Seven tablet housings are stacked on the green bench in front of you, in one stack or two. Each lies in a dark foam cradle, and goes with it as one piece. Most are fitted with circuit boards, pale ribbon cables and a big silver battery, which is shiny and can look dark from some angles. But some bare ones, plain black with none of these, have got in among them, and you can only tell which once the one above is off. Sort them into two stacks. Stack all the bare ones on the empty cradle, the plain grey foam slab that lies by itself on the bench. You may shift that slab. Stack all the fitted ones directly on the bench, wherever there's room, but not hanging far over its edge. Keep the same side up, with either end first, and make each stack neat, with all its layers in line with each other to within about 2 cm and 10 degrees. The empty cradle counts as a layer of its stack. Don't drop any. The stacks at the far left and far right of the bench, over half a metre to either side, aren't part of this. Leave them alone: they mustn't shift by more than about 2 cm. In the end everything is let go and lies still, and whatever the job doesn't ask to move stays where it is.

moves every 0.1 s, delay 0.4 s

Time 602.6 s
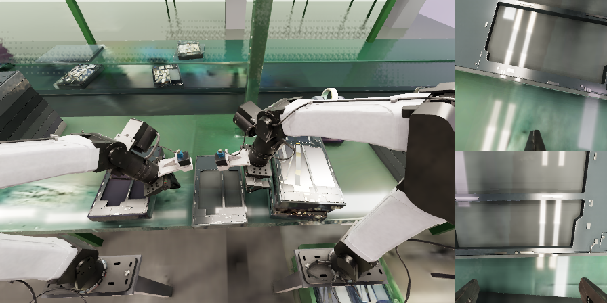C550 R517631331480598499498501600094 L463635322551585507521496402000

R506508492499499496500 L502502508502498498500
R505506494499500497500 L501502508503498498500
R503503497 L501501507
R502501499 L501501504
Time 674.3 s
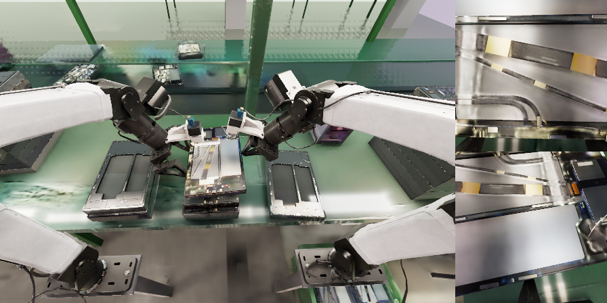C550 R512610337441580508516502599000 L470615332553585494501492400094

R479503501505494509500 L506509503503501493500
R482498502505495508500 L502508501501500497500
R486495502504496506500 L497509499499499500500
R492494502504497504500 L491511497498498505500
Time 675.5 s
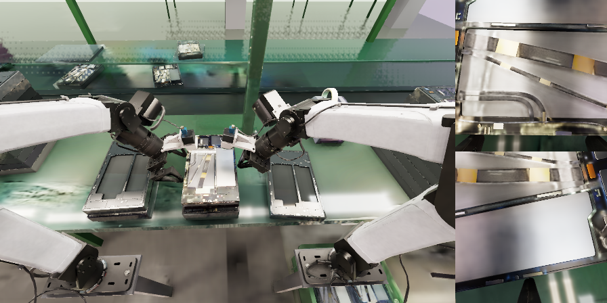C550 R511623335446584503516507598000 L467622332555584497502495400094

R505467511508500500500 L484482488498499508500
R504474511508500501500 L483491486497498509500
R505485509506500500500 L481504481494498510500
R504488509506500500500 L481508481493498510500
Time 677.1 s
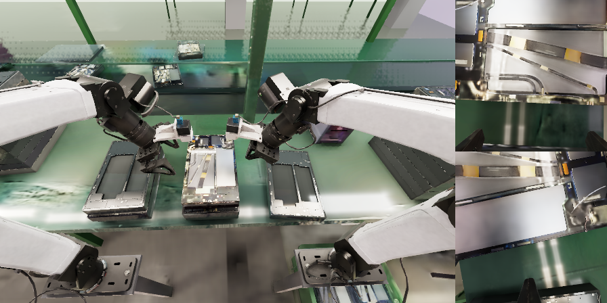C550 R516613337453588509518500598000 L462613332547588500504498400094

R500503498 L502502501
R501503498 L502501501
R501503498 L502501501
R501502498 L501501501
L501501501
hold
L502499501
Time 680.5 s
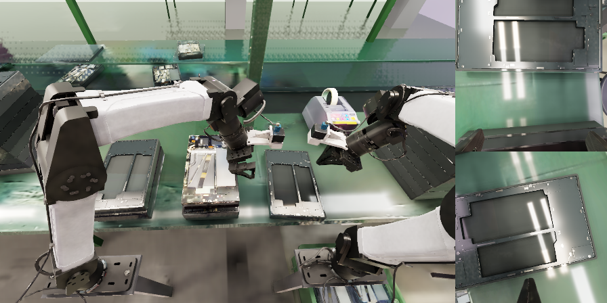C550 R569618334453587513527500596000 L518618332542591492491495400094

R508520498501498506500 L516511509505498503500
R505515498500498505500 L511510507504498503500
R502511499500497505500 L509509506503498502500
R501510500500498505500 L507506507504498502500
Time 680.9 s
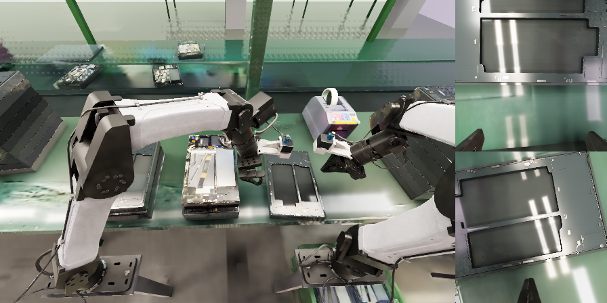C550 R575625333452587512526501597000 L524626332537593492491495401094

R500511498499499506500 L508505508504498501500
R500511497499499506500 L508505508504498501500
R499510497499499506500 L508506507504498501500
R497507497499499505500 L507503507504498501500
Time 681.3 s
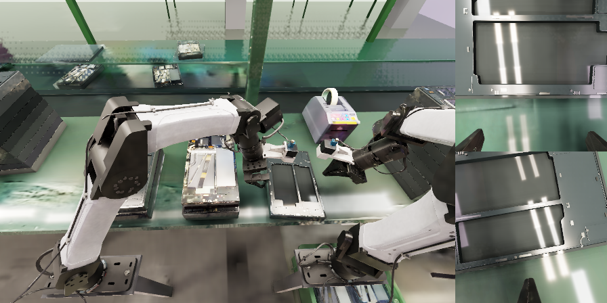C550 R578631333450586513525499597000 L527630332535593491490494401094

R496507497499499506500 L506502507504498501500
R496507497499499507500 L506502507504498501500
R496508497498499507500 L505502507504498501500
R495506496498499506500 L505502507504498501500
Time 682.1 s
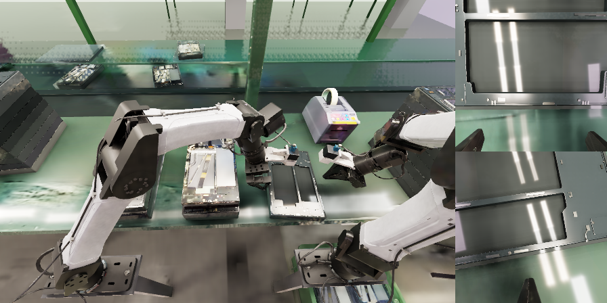C550 R580635334447583514524499597000 L528634332533594491490494401094

R495501495497500504500 L503498505503498500500
R495500495497500503500 L503499504
R497499496 L501500502
R498499497
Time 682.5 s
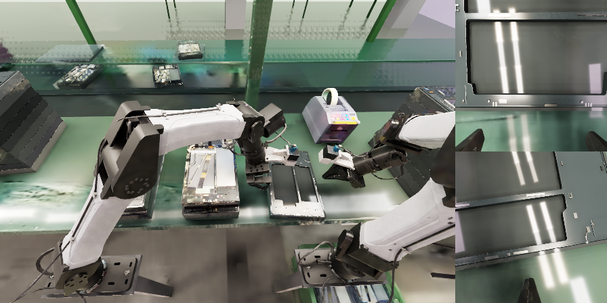C550 R579636334445583515524498597000 L528634333533594493491495401094

R499499498
hold
hold
hold
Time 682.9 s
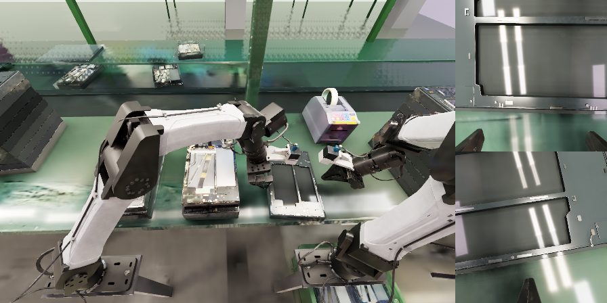C550 R578636333443581513524501597000 L529634334533594495492498400094

hold
R501508501 L500507499
R501513500501500501500 L499512498500500501500
R501517500 L498517497
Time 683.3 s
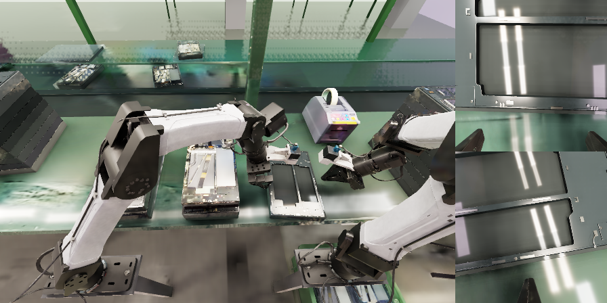C550 R578636332443581512524502597000 L529634334533594495492498400094

R502514502 L496518496
R502512505503499500500 L496519496
R502510507504499500500 L497517497
R501511505503499501500 L497517497
R501511504503500501500 L496517496
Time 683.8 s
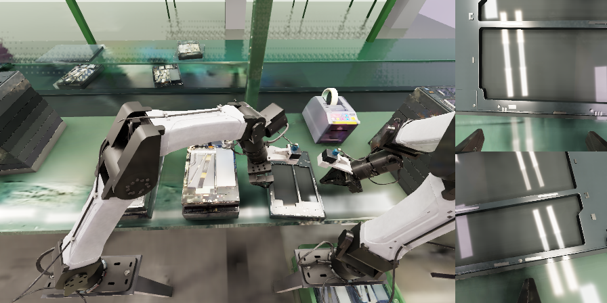C550 R577639331441580511524504597000 L530635334534594496492499400094

R501508504503500500500 L496514496
R500507505503500500500 L497513496
R499506505503500500500 L499512496
R499505505 L498510496
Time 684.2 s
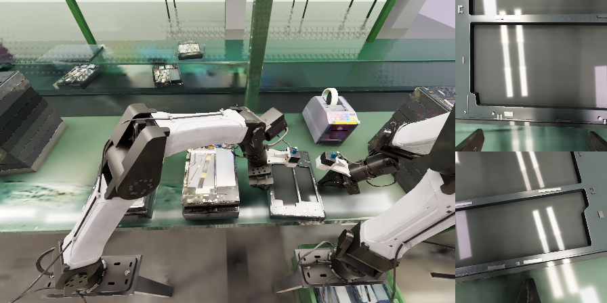C550 R577642331440579511523504597000 L531638334534594496492499400094

R499504504 L497508496
R500503504 L497505497
R501502503 L496504498
R500502503 L496504498
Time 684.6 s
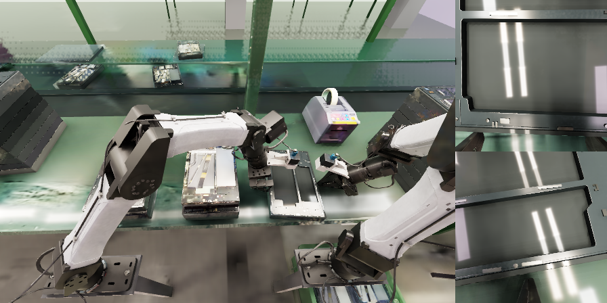C550 R577644331439578512523503597000 L531641334534594496492498400094

R500502502 L496505498
R500502502 L496504498
R501502501 L497504497
R501502501 L498502498
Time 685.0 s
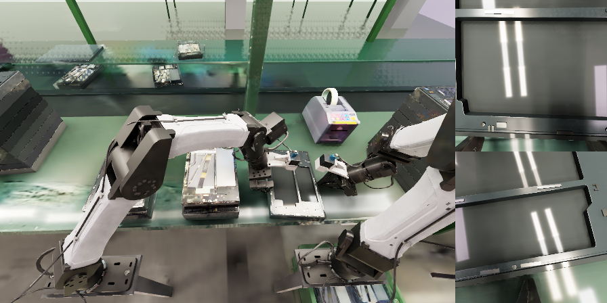C550 R577644332439578513523502597000 L531641334534594496492498400094

R501502501 L499501499
R501502500
R501502500
R501502500
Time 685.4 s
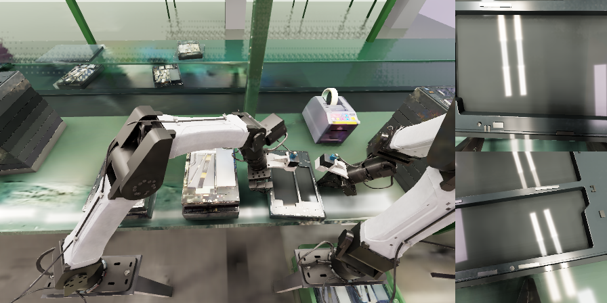C550 R577644332439578514524501597000 L530642334533594496492498400094

R501502500
R501502500
R501502500
R498499500500500501500 L503499499500500498500
R494496500500501504500 L506497499499501496500
R491494500500501506500 L510495499500501494500
R489492500500501508500 L514491500500502492500
R487491498499501508500 L517489499500502491500
R486490496498501509500 L520485499500503489500
R485488495498501509500 L523482498501503488500
R485487495498502510500 L529478498501504486500
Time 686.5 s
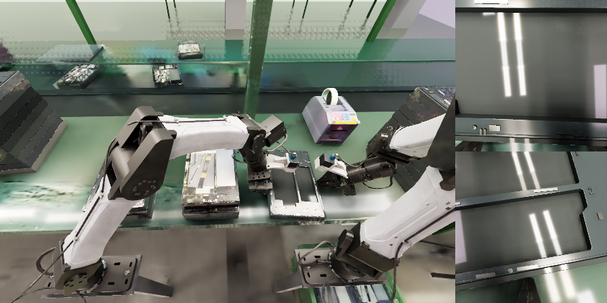C550 R576644333438577514524501597000 L531643333533594496492498400094

R485486495497502510500 L527478499502504486500
R484486494497502511500 L527478499502504487500
R483485494497502512500 L527478499502504487500
R481484493497502512500 L527478499502504487500
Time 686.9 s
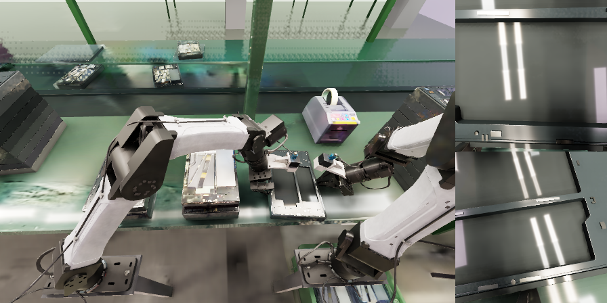C550 R575644333436575514523502597000 L532643333536593495492498400094

R480484493496502513500 L527478499502504487500
R479483492496502514500 L527478499502504487500
R477482492496502515500 L527478499502504487500
R476481491496502515500 L526479499502503487500
R476476491495502516500 L522476502503502488500
R476470491495502516500 L518473506504501490500
R474463491495502516500 L518466506503501489500
R473456490494502517500 L518460505502502489500
R471446490494503517500 L515452505502502488500
R467439491494503518500 L511447505502502487500
R456427490494503519500 L498438503502502487500
R457438490494502519500 L499445502502502489500
R451431489495502519500 L490440499502503489500
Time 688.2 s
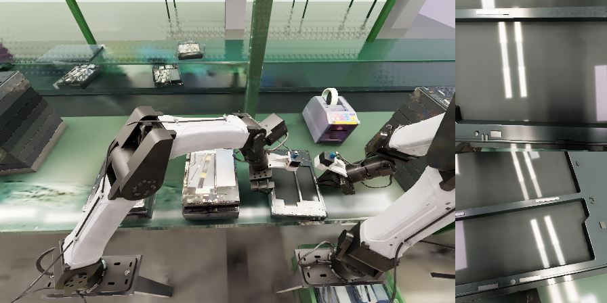C550 R575642333436575514524503597000 L532641333536593495492498400094

R448434488494502520500 L487445498502503490500
R452442488495502520500 L491457499502503491500
R452442489496503520500 L491456499502503491500
R448436491497502520500 L486452499502503491500
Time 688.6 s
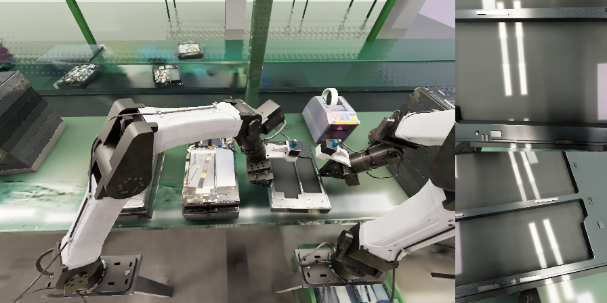C550 R572630334437576514524502597000 L529630334539592495493497400094

R452442491497501520500 L490459499502503491500
R446433493499500520500 L484450499502503490500
R445440494500500519500 L484454499503503490500
R451448494500500519500 L489465498502503491500
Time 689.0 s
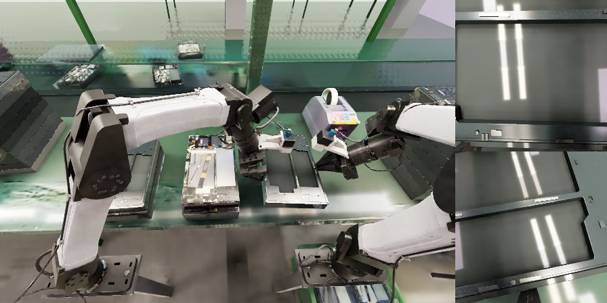C550 R565621333437577513523503597000 L523621333539592494493497400094

R451452495502499518500 L491468498502504490500
R447462495502498516500 L491475499502504489500
R437468496504495513500 L484479500502503489500
R447469495504495513500 L493480500503503488500
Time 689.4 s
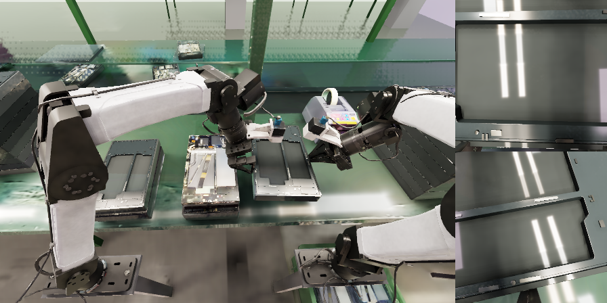C550 R557612334437577512522503597000 L514611334539592495495497400094

R462471494503497515500 L506479501504504487500
R474473494502498516500 L516480503504505486500
R476474494502497516500 L515482503504505486500
R476473494504496515500 L510483503504505486500
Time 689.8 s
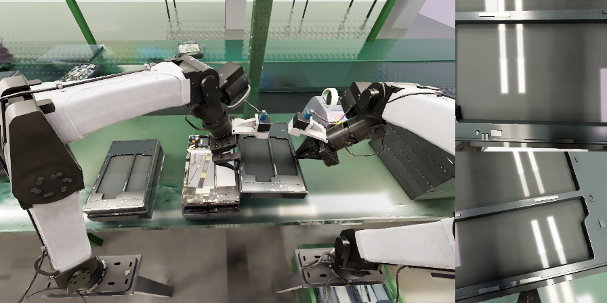C550 R545609335439578511520502598000 L503608333537593495497496400094

R476472495504495515500 L505483503504504486500
R477472495505495515500 L501482502504504487500
R478472495505495515500 L499483502504504489500
R466476499505495513500 L489487501503504491500
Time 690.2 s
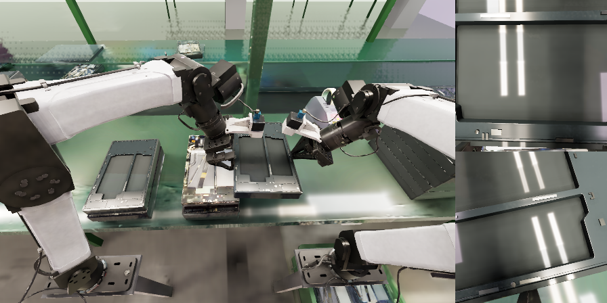C550 R545609334439578511523505597000 L502607333538592495497496400094

R455482503505496511500 L480491500502503493500
R445485506504496510500 L470493497501502494500
R444487509504497509500 L470492495500503494500
R447487511504498508500 L473490494500503493500
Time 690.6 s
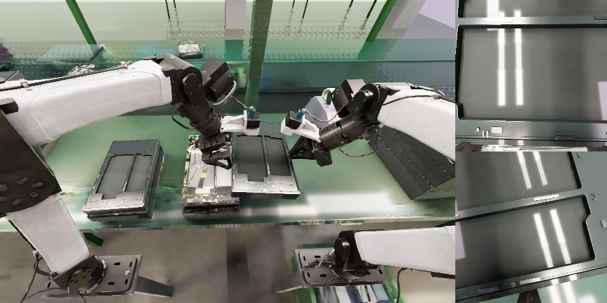C550 R542607334437577512522503598000 L500605333543590496495498400094

R447487513504499509500 L473490494500504492500
R446486514505499509500 L473491493500504491500
R445483516506499509500 L473490492499504490500
R444481517507499509500 L473489491499503490500
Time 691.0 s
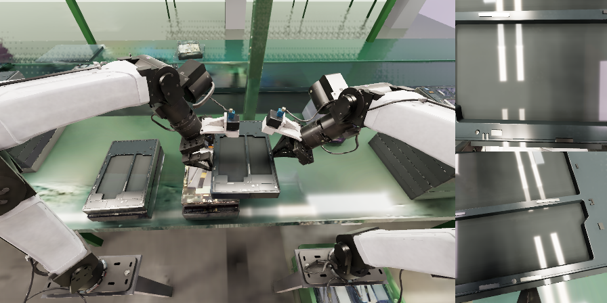C550 R530606334436576511517500598000 L487606332540592496497497400094

R443478519508499510500 L472490490499503490500
R440477519509498511500 L470491488498503490500
R438476519509498511500 L469493487497503490500
R438474519509498512500 L470494485496503491500
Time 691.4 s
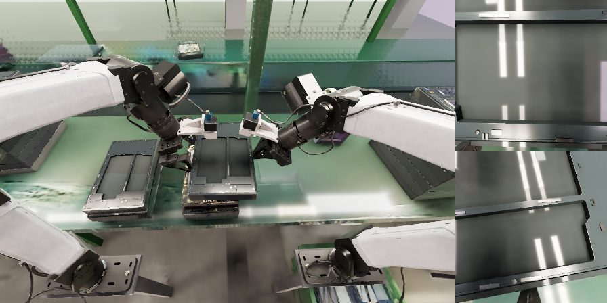C550 R517607333436576509516501599000 L474607331539592495498496400094

R437473519510498512500 L470495483495502491500
R435472518510498513500 L469495481494502491500
R440471518510498513500 L475495480493502491500
R439471518510498514500 L475495479492502491500
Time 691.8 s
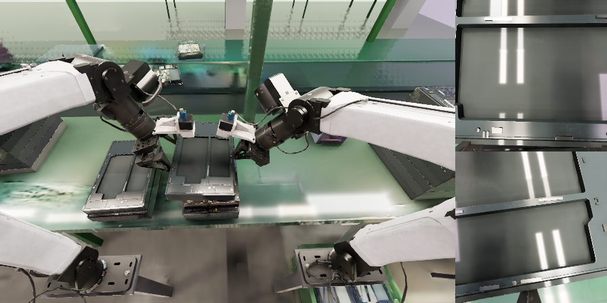C550 R502608333437577507514502599000 L459605330541591497499497400094

R437470517510498514500 L475496477492502491500
R441470517510498514500 L480496476491501490500
R439469516510498514500 L478496475491501491500
R436469515510498515500 L476496475490501492500
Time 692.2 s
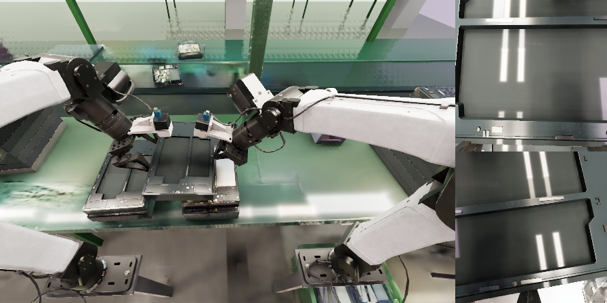C550 R491609334437577507512502599000 L449605330541591498501497400094

R440468516510498515500 L480496475490501492500
R438469515510498516500 L479496474489500493500
R435468515510498517500 L477497473488500494500
R438467514510498518500 L481497474487500494500
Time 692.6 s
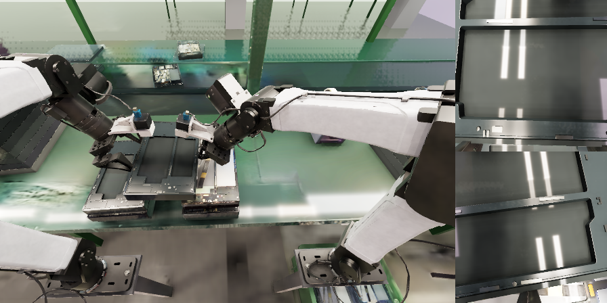C550 R480609334437577506511501599000 L438605330542591498502497400094

R438469513510498518500 L482499473486501495500
R439469512510497519500 L484501472486501495500
R435469512510497519500 L482502470486500495500
R433470511510497520500 L481503469486500494500
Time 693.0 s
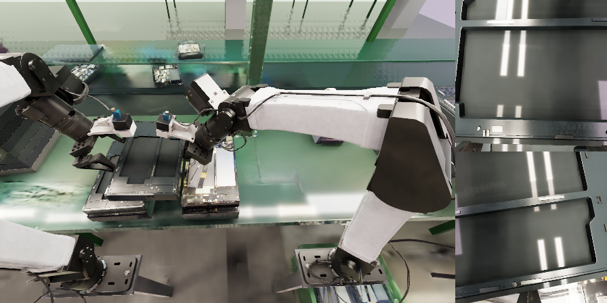C550 R469609335437577506510501599000 L427605330541591500504499400094

R434470511510497520500 L483506469485500493500
R434470511510497520500 L484509469485499492500
R439474511510497519500 L488513470485499492500
R443478511510497519500 L490516470485499492500
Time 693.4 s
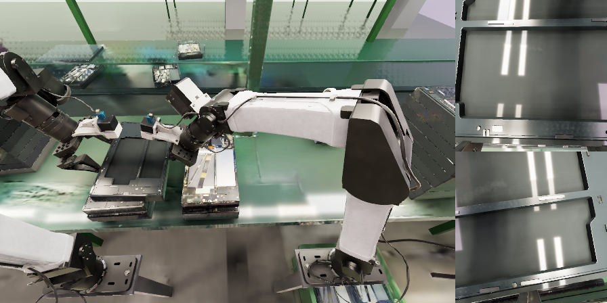C550 R459612335436577505510501600000 L417606330539592501504499400094

R453487511510498517500 L496522470485499492500
R461495511509499515500 L499528470485498492500
R470500512508500512500 L503529469485498494500
R477504512507500511500 L505528469485498495500
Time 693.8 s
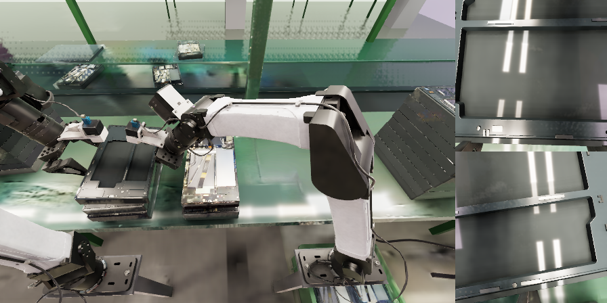C550 R449615335435576504508501600000 L407609329537593501506499400094

R483507512507501508500 L506522468484499495500
R487509512506501506500 L505519467483498495500
R493509514505503503500 L501513467484498497500
R501513516504504500500 L499509467484498499500
